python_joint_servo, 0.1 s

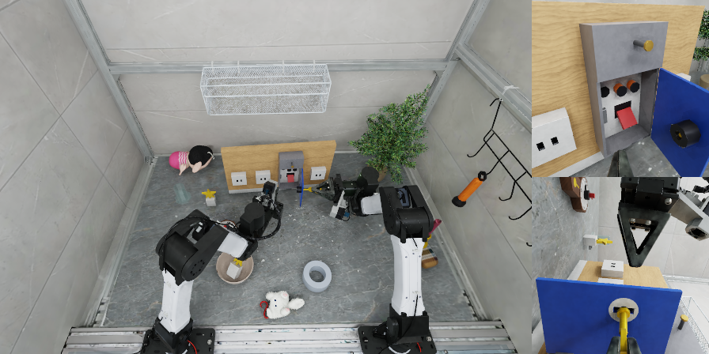R joints 3 135 73 71 -88 -85, 445 -117 125, -1 100 0, -7 0 100, 4. L joints -38 115 47 65 -13 1, 430 15 142, 90 -43 -4, -43 -90 -3, 0. Camera -132 49 879, 65 0 -76, -1 -100 -1
right.servo_j([0.046, 2.355, 1.271, 1.243, -1.537, -1.492])
right.gripper.move(0.004)
left.servo_j([-0.669, 2.002, 0.822, 1.139, -0.220, 0.025])
left.gripper.move(0.000)

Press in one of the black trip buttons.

right.servo_j([0.042, 2.365, 1.276, 1.259, -1.549, -1.441])
right.gripper.move(0.000)
left.servo_j([-0.697, 2.046, 0.876, 1.150, -0.317, 0.010])
